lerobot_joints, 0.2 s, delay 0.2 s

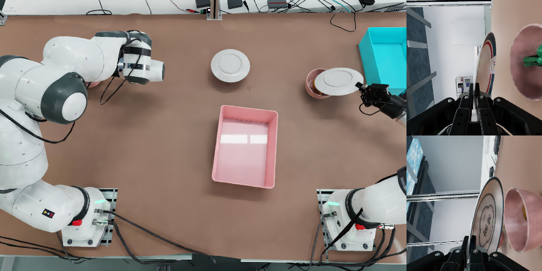R joints 5 22 -47 -149 96 80 -71, 454 -571 174, 68 73 -9, -10 -3 -99, 6. L joints -24 37 -2 -111 74 83 -58, 558 554 181, 15 99 -6, -4 -5 -100, 6. Camera -44 25 1046, 32 2 -95, 1 -100 -2
{"right_j1.pos": 5.0, "right_j2.pos": 22.3, "right_j3.pos": -46.8, "right_j4.pos": -149.1, "right_j5.pos": 96.4, "right_j6.pos": 79.8, "right_j7.pos": -71.3, "right_grip.pos": 6, "left_j1.pos": -23.5, "left_j2.pos": 36.6, "left_j3.pos": -1.8, "left_j4.pos": -111.4, "left_j5.pos": 73.7, "left_j6.pos": 82.9, "left_j7.pos": -57.8, "left_grip.pos": 6}

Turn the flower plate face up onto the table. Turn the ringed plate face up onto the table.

{"right_j1.pos": 6.1, "right_j2.pos": 11.0, "right_j3.pos": -57.5, "right_j4.pos": -148.3, "right_j5.pos": 75.1, "right_j6.pos": 88.4, "right_j7.pos": -57.6, "right_grip.pos": 0, "left_j1.pos": -18.4, "left_j2.pos": 27.8, "left_j3.pos": -4.0, "left_j4.pos": -114.5, "left_j5.pos": 59.0, "left_j6.pos": 84.1, "left_j7.pos": -48.9, "left_grip.pos": 0}
